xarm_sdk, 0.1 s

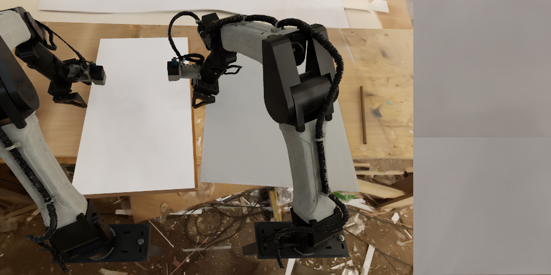R 409 20 36, -6 44 -90, 100 3 -6, 75. L 406 344 49, 7 -27 -96, -100 0 -7, 77. Camera -41 4 618, 46 -3 -89, -2 -100 2
right.set_servo_cartesian([409.0, 19.9, 35.7, -176.5, -25.9, 90.4])
right.set_gripper_position(680)
left.set_servo_cartesian([406.4, 344.5, 49.3, -175.7, -15.4, -91.1])
left.set_gripper_position(692)

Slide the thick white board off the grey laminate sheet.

right.set_servo_cartesian([413.6, 84.8, 43.9, -179.5, -32.5, 93.7])
right.set_gripper_position(687)
left.set_servo_cartesian([403.1, 370.1, 38.4, -179.5, -11.7, -89.9])
